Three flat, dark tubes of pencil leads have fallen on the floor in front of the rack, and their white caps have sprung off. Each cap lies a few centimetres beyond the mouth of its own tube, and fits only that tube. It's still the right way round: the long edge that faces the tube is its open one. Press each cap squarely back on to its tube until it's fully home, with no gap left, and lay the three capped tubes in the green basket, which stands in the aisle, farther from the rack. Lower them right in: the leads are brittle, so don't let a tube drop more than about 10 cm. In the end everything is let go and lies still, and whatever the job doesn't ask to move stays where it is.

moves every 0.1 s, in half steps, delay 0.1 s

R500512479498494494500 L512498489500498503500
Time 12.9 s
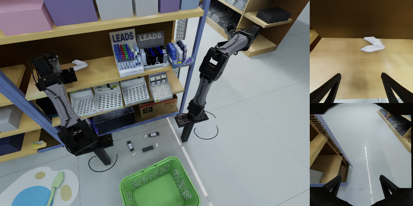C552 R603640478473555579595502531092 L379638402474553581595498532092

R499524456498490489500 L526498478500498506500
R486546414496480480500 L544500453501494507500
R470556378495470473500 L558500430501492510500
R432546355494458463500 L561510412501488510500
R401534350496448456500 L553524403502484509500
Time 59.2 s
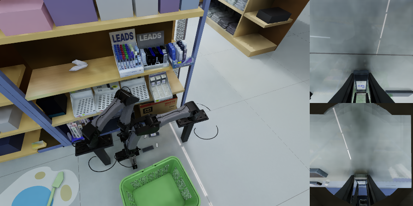C552 R455797358489593534405501468032 L445797379504600493592499539032

R514496522508504493490 L496506495
R513496521509504495490 L496506495
R511496519507502496490 L496506495
R511496519509502495490 L496504495
R511496519509502495490 L496506495
R511496519509502495490 L496506495
R511496519509502495490 L498506494
R511496519509502495490 L498504494
R511496519507502496490 L496504495
R505496514506492495490 L496506495
R498498510506482495490 L496506495
R497498508506480495490 L496506495
R491498505504484499490 L496504495
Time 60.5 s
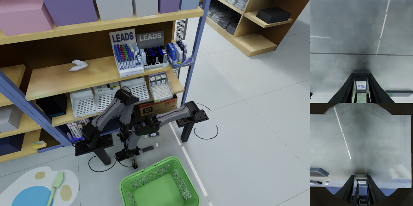C552 R456797358490593535406502466032 L445797379504600493592499539032

R486498502503488503490 L496504495
R483498502501490504490 L498504494
R479498500501492507490 L498506494
R472498498499494511490 L496506495
R472498498499494511490 L496506495
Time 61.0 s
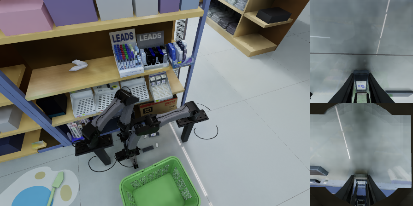C552 R456797358490593535407504462032 L445797379504600494592499539032

R473498500499494511490 L496504495
R475498498499494511490 L498504494
R475498498501494510490 L496506495
R475496498501494510490 L496506495
R475496498499494508490 L496504495
R475496498501494510490 L498504494
R475496498501494510490 L498504494
R479492516502502509490 L495508491498500501490
R481486533504512507490 L491512487497500503490
R476482542508514512490 L490514485
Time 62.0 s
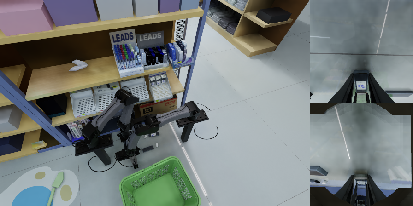C552 R455797358489593534407503463032 L445797379504600494592499539032

R471476549510514515490 L487516479494500502490
R474476544512510514490 L486516478494502502490
R471472549514512517490 L486516475493502501490
R471470555516512518490 L488516474493502501490
R468468560517514520490 L490516474493502501490
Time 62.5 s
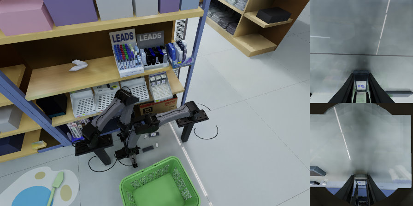C552 R455797360489594533406501465032 L445797380504600494592499539032

R467468563517516520490 L490516474493502501490
R466466567520512517490 L491516471492502499490
R464464571523508514490 L491516471490504501490
R464464571523506514490 L492516470490504501490
R464466571527502506490 L492516470490504501490
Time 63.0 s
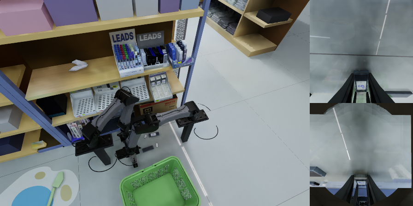C552 R455797360488594533406500465032 L445797380504600494592499540032

R463466570530498498490 L492516470490504501490
R461466571530502498490 L492516470490504501490
R461466571531506499490 L491516468490504501490
R463466570528508510490 L491516468490504501490
R463466570526512517490 L491516468490502501490
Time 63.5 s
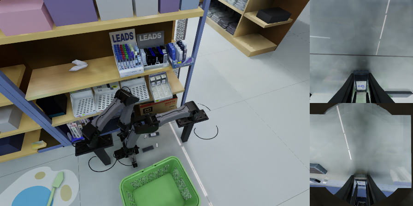C552 R455797360493594534407506465032 L445797380504600495592499539032

R463466570524512519490 L491516468490502501490
R463466570526510517490 L491516468490502501490
R463466570526508517490 L491516468489502499490
R463466570526508517490 L491516468489502499490
R463466570524508516490 L491516468489502499490
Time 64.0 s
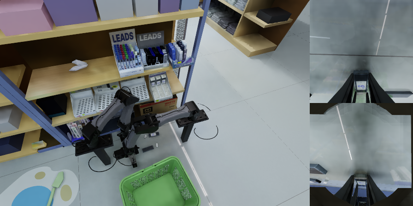C552 R455797360493594534406506466031 L445797380504600495592499539032

R463466570524508516490 L491516468489502499490
R463466570524508516490 L491516468489502499490
R463466570524508516490 L491516468489502499490
R482482531512504508534 L493510483496502501490
R502498493500500500534 L495506494500500503490
R490470485498500504528 L495506494
R485448449487496503500 L495506494
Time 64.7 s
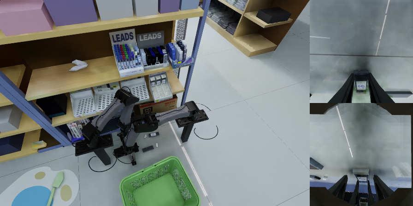C552 R453796366493592539405506469064 L445797380504600495592499539032

R494434439486492502500 L495506494
R492418436486492502500 L496506493
R490422434484492503500 L496506493
R493438437486492502500 L496506493
R500460442486492502500 L496506493
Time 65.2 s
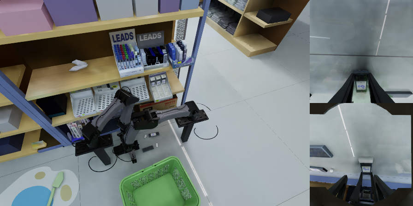C552 R455789367495591541405508470064 L445797380504600495592499539032

R502474445486492499500 L496506493
R498478443484492500500 L496506493
R490474440484492503500 L496506493
R487474440484492503500 L496506493
R487476440484492503500 L496506493
R487474440484492503500 L496506493
R487474440484492503500 L496506493
R487474440484492503500 L496506493
R487476440484492503500 L496506493
R487474440484492503500 L496506493
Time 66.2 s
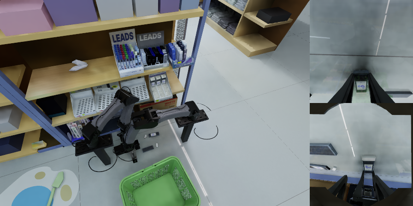C552 R457788367496591541405509470064 L445797380504600495592499539032

R488476444484494503500 L496506493
R489480451486496502500 L496506493
R490482455486496502500 L496506493
R490482455486496502500 L496506493
R490482455486496502500 L496506493
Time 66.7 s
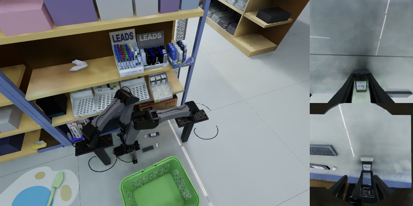C552 R456787366495591541405509469064 L445797380504600495592499539032

R490482455486496502500 L496506493
R490482455486496502500 L496506493
R490482455486496502500 L496506493
R490482455486496502500 L496506493
R490484458486496502500 L496506493
R493490471489498502500 L496506493
R499498487493500501500 L496506493
R503504497 L496506493
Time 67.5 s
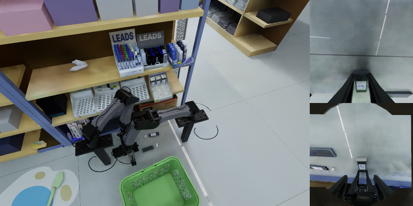C552 R454784360493593536406506467064 L445797380504600495592499539032

R504506499 L496506493
R502506499 L496506493
R502506499 L496506493
R502506499 L497504497
R502506499 L500500500500500500490
R523496499
R544486499
R577464497 L511470506503500497490
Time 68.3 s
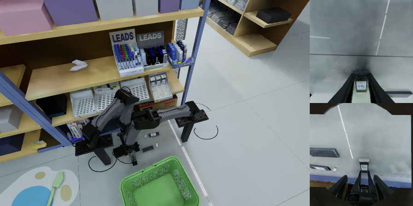C552 R458784361496593536406508467064 L445797380504600495592499539032

R586448486494500508500 L522440513506500495490
R595430481492500512500 L523398501505500496490
R591424479489502515500 L521368490
R586414480482508516500 L514352477498502501490
R582408481475514514500 L505350463494506505490
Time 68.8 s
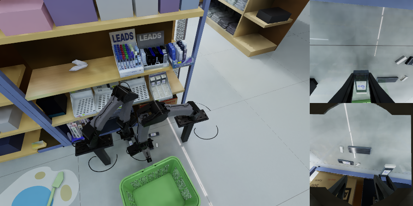C552 R484770363499593537407513466064 L448782381506600498593495537032

R579400481472516511500 L503344460491508508490
R582398479471518509500 L503340460491510508490
R593406472473518508500 L500340455489510509490
R608414469474520504500 L492342446488510513490
R627428463480526499500 L493356419485516516490
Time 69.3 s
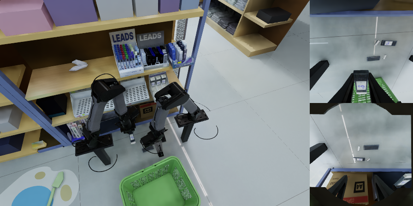C552 R503747361495597524404501473064 L456750379510599502595490529032

R643438463488534495500 L494370396483522520490
R644456464492538491500 L503402370484540522490
R641468470498542489500 L513426361487552519490
R620478480501542489500 L521454351490558516490
R604482486503540492500 L530470352493558514490
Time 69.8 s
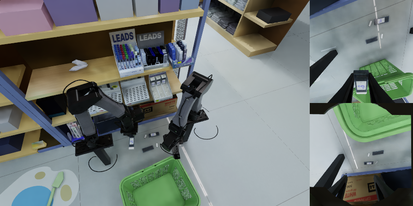C552 R528734351495599514401497483064 L462730359504600496600496500032

R581486495505536493500 L546478356497556508490
R565488499505532493500 L559484361497552505490
R544494504505526493500 L563492365498550507490
R531496505505518496500 L565494368498548507490
R520500504505512496500 L569494373498548507490
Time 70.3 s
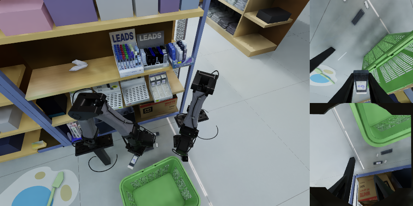C552 R541731348499599514400499499064 L476727328500600494590498456032

R512502505503508497500 L574494374501548507490
R507502505503506497500 L572496379501550507490
R507502505 L569498378502556509490
R507502505 L557520395504558510490
R507502505 L547544408504558510490
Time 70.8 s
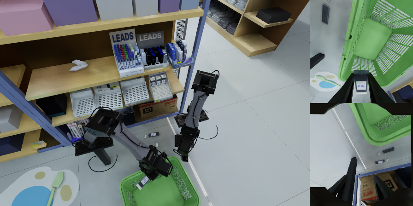C552 R542730348499599514400499503064 L496729300499600494570496428032

R507502505 L519590443505550512490
R507504505 L502624472505540512490
R504504505 L491644492504530510490
R503504503 L503650495498524501490
R503504503 L516646488495518494490
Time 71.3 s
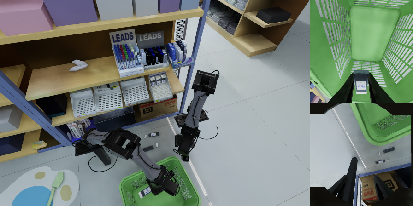C552 R542730348500599514400499503064 L498752292489599499549505413032

R501504504 L527644482494512490490
R501502504 L531636481492508488490
R501502504 L530628482494506490490
R501504504 L524604485495504491490
R503504503 L522588486495504491490
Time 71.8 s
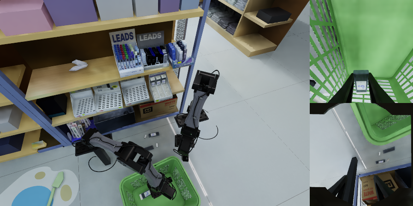C552 R543730348500599514400499503064 L498782292488599499545504411032

R503504503 L519562489496504493490
R503504503 L518550490496504493490
R503504503 L513534491498504494490
R500504503 L510524494
R500504503 L509512495
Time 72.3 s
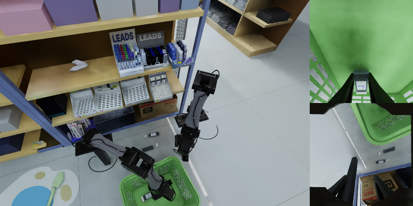C552 R543730348500599514400499504064 L500795291491600497545502411032

R500502503 L509506495
R500502503 L507502496
R500502503 L506502495
R500504503 L503502497
R500504503 L503502497
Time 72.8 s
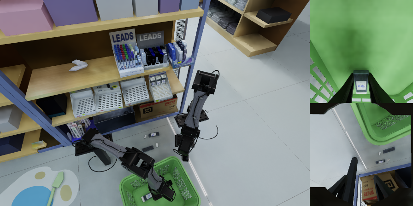C552 R543730348500599514400499504064 L500795290492600497545501411032

R500502503 L503502497
R500502503 L503502497
R500502503 L503502497
R500502503 L503502497
R500504503 L503502497
L503502497
L503502497
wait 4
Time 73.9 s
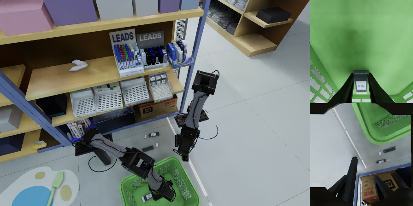C552 R543731348500599515400500504064 L501796290492600496544500410032

hold
hold
hold
L499500498500500500530
L497500500500500500530
L500500500500500500526
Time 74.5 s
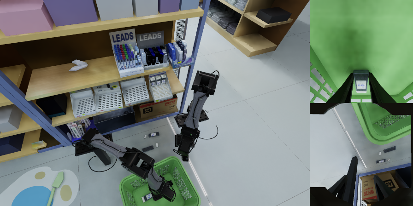C552 R543731348500599516400500504064 L501796290492600496544500410047

L498500501
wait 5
L512462495497500497500
L524424487498500494500
L516384491
L522346489498500494500
L518322490497500497500
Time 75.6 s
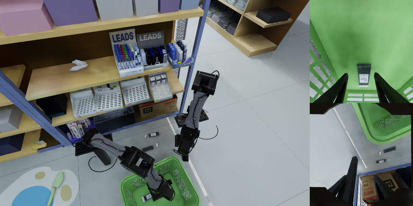C552 R543731348500599516400500503064 L499790291492600497544501410061

L505320496501500502500
L490322504502500506500
L481320509505500509500
L476318515505502509500
L474314522504502507500
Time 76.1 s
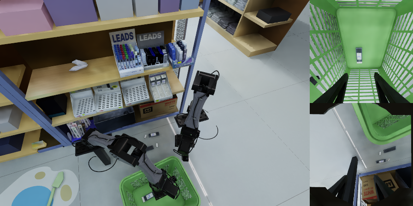C552 R543731348500599516400500503064 L504758289496600495544498410061

L455340564505508509500
L436366604506512510500
L421418644505516512500
L421452665504516510500
L425474667502520506500
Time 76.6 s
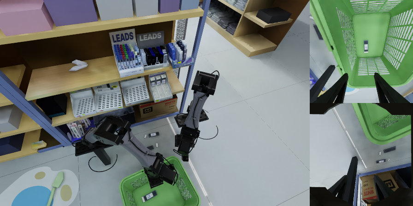C552 R543731348500599516400500503064 L496734302493600497538500408061

L436478654500524500500
L456482647498528494500
L469488650498528489500
L487514652501530489500
L500536652502530490500
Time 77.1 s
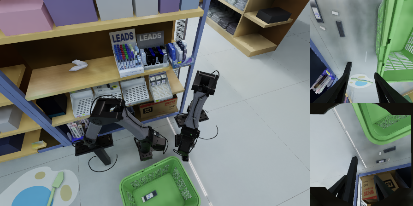C552 R543731348501599516400500503064 L481734334486599496531500405061

L529566634502530490500
L543598619503528495500
L566614599505526493500
L589612592506522489500
L596610589506518489500
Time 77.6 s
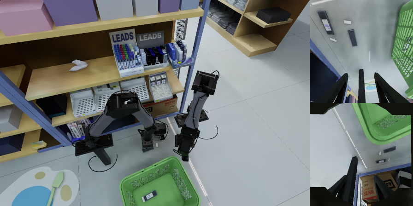C552 R543731348501599516400500503064 L485752357485599495519498402061

L595612590506516492500
L575608580506514495500
L558602572506510498500
L534588550504508499500
L520580535
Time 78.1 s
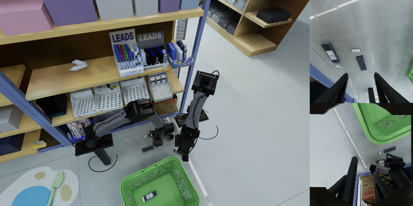C552 R543731348500599516400500503064 L502777370489599497511498401061

L505562524
L504550520
L504532520
L507520520
L506508522504498499500
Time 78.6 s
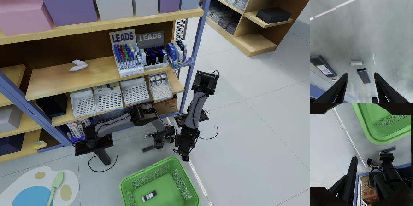C552 R543731348500599515400500503064 L503789371489599497508498400061

L504502520506496500500
L502500520506496500500
L499500520
L496500517
L496500517
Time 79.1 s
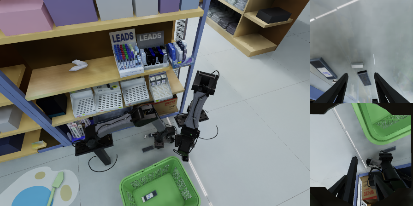C552 R543731348500599515400500503064 L504790372489599497508498400061

L496500517
L496500517
L496500517
L498500515
L496500511
L497500505
hold
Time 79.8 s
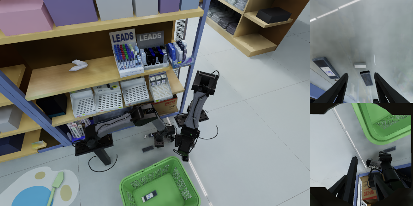C552 R543731348500599515400500503064 L504790374489599499509500400061

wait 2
L498512501
L498520501
L498526501
L497520500
L500516503
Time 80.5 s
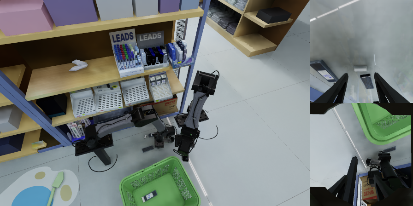C552 R543731348500599515400500503064 L504793374489599499509500400061

L503512503
L504514505
L501512502
L500510503
L498508501
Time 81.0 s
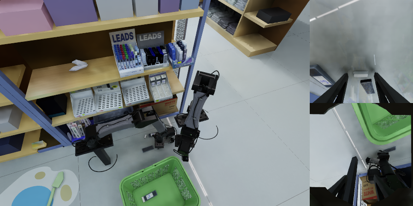C552 R543731348500599515400500503064 L504796374489599499509500400061

L501506502
hold
hold
hold
hold
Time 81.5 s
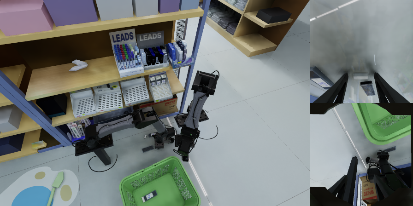C552 R543731348500599515400500503064 L504797374489599499509500400061

L500500500500500500460
L499500498500500500460
L499500498500500500460
L500500500500500500470
L499500498500500500470
